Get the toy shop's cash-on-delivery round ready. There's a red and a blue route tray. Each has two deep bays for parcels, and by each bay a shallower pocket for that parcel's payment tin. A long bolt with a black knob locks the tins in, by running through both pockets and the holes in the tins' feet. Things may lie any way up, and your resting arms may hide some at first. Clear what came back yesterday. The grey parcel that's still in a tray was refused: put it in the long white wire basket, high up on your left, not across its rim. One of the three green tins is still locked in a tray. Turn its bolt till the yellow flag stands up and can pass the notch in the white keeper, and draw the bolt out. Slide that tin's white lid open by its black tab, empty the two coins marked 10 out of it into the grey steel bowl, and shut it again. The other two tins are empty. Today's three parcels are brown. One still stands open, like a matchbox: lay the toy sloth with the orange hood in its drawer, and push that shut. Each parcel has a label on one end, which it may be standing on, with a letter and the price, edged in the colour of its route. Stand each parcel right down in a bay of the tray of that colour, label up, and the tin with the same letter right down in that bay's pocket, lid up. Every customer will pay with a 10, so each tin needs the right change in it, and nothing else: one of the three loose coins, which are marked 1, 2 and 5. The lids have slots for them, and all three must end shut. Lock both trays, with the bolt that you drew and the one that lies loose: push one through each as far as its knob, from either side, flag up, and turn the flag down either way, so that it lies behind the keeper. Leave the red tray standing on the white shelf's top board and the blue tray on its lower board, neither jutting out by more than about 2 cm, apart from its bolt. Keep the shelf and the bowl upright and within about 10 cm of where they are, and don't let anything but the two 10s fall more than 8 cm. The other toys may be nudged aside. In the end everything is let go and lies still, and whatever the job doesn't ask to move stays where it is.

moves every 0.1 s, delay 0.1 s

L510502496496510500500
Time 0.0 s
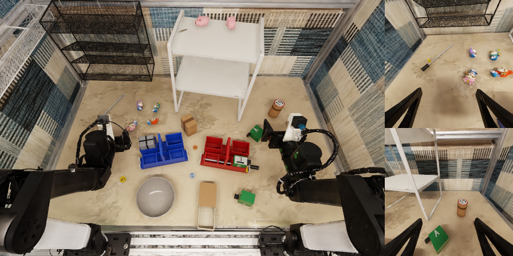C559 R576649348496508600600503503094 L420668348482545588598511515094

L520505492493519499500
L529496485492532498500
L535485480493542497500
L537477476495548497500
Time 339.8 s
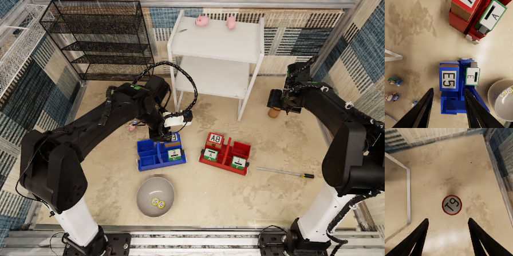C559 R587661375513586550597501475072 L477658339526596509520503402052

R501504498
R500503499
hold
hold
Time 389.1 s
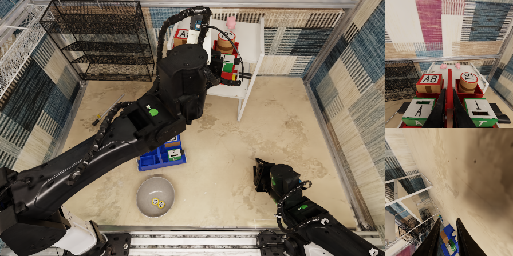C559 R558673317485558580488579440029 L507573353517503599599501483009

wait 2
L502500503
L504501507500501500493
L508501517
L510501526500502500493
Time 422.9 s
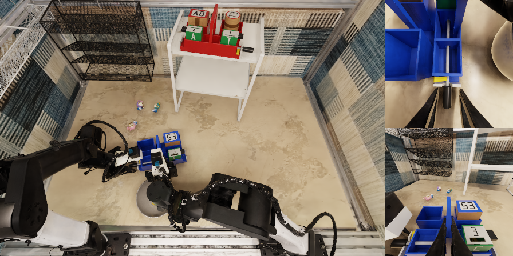C559 R469663325478508597598501522008 L443682316556582513522501402034

L496497502504500505500
L496498502503500504500
L497499502502500503500
hold
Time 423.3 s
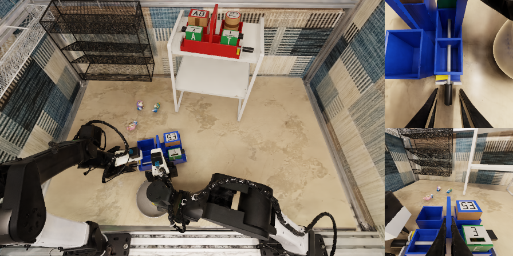C559 R469663324479508597598500521008 L442682317553584515521505402034

hold
hold
hold
hold
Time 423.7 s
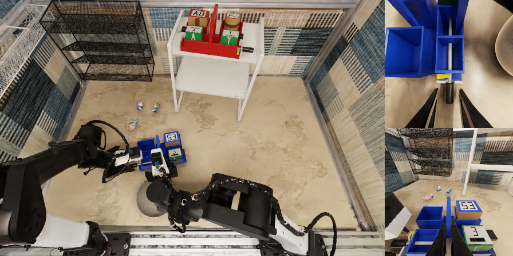C559 R470663324479508597598500521008 L442682317552584516522505402034

L500500498498499499500
L499500497496499499500
L499500498496499499473
L499499498497499499473
L499499500498499499488
L499500499497500499494
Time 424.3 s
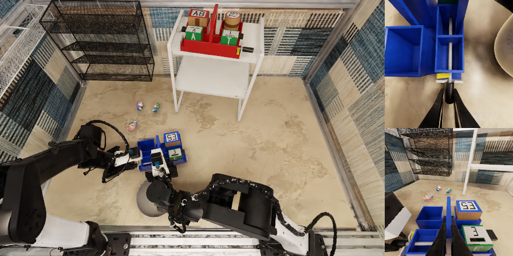C559 R470663324479508597598500521008 L442682316552584515522504402014

L500500499498500499494
L500500500498500499494
L501500496493500498490
L502500491489500497490
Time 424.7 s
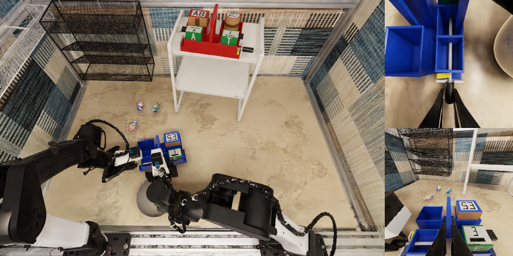C559 R470663324479508597598500521008 L442682316552584514522502402014

L503500489482500495490
L504499487477500494490
L504498487473500493490
L504497487472500492490
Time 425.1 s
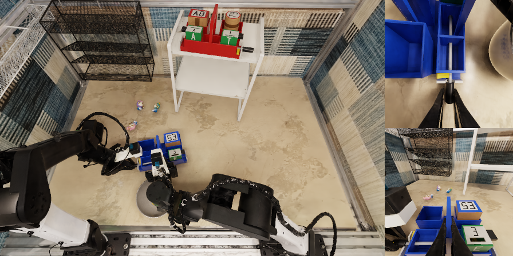C559 R470663324479508597598500521008 L442681316554584501522487403014

L504497488472500492490
L505496488472500492490
L505495489472500492490
L505495489472500492490
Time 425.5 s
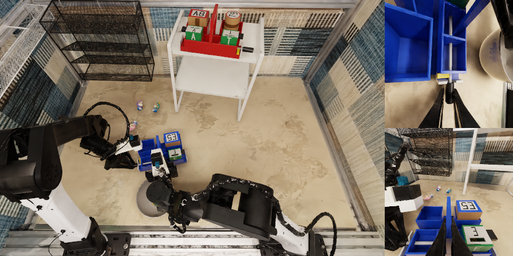C559 R470663324479508597598500521008 L442681316559578480520461410014

L504495490471500492490
L504494490471499492490
L503496492473499493490
R498500499 L502497494475499493490
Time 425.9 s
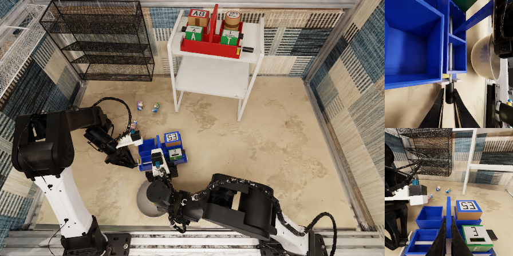C559 R470663324479508598598500521008 L443681316563565458517436425014

R498500499 L502499496482499495490
R498500499 L501501498488499496490
R498500499 L501503499492498497490
R498500499 L501503499494498498490
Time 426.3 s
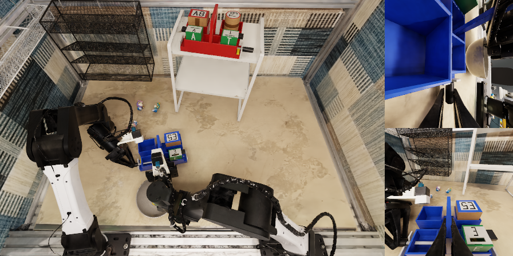C559 R470663324479508598598500521008 L443681317564558450514427433014

R498500499 L501503499496498498490
R498500499 L501503499497498498490
L501503499497498498490
L501503499497498498490
L501503499497498498490
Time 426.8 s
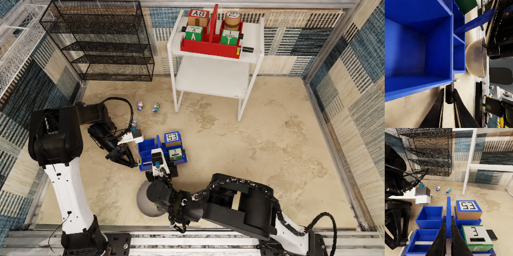C559 R470663324479508598598500521008 L443681317565557449514425435014

L501503499498498498490
L501503499498498499490
L501503499
L501503500
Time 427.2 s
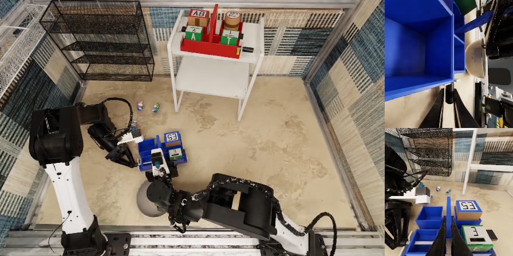C559 R470663324479508597598500521008 L443681316566555449513424436014

L501503499
L500503500
L500503500
L500503500
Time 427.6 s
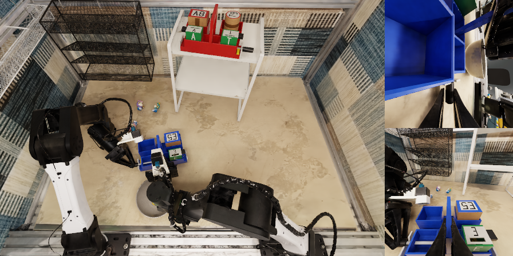C559 R470663324479508597598500521008 L443681316566554449514424437014

L500502500
L500502500
L500503500
L500503500500500501517
L501503500500500501517
L500502499500500500513
L499498498
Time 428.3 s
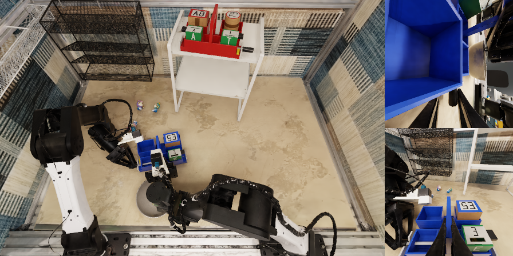C559 R469663324478508597598500522008 L443682317568554450515423438029

R502500503 L497497499503503501500
R501500503 L495495499505503501500
R501500503 L490490502508504502500
R501500503 L484486504512505503500
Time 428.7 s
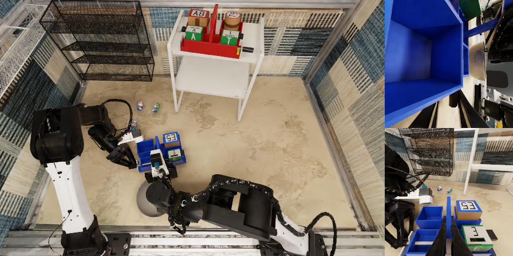C559 R469663324478508597598500522008 L443682317568553450515423439029

R501500503 L476476506518505505500
R501500502 L469467507522505506500
L464458505525505506500
L462453501524505506500
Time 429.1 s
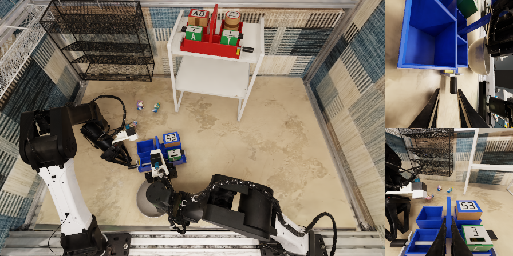C559 R469663324478508597598500522008 L437679319566562458518433428029

L463454494521505505500
L466456490519505505500
L474463487513504504500
L482469486509503504500
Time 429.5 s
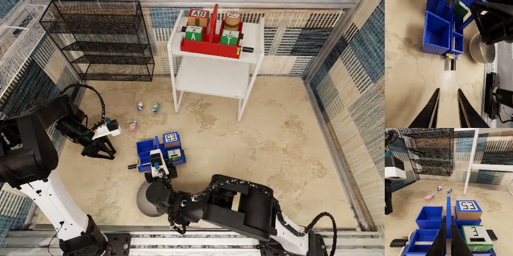C559 R469663324478508597598500522008 L424667322562575476522455414029

L492477487504503502500
L497482488501504502500
L500485489500504501500
L500485489500503501500
